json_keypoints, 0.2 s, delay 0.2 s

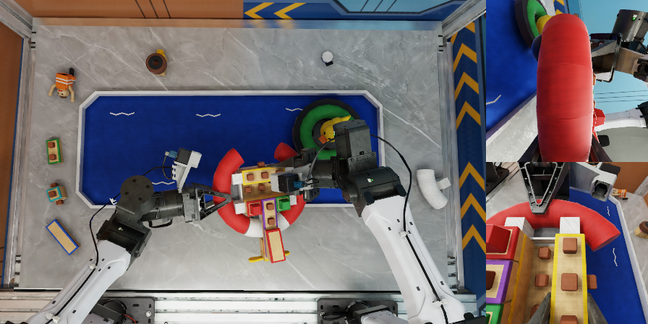R 344 -81 159, 2 86 -52, 97 10 21, 31. L 295 28 152, 14 -97 -22, -19 -24 95, 40. Camera 301 -10 860, 10 -1 -100, 1 -100 1
{"right": {"points": [341.5, -184.0, 220.8, 319.0, -84.0, 153.4, 368.6, -78.7, 164.1]}, "left": {"points": [277.5, 144.4, 178.2, 288.8, 21.3, 180.5, 300.3, 35.7, 123.8]}}

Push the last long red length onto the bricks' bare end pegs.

{"right": {"points": [342.5, -186.4, 217.7, 336.7, -86.4, 150.8, 356.6, -84.5, 155.1]}, "left": {"points": [277.5, 146.5, 180.2, 286.7, 20.7, 193.4, 302.6, 40.4, 115.3]}}
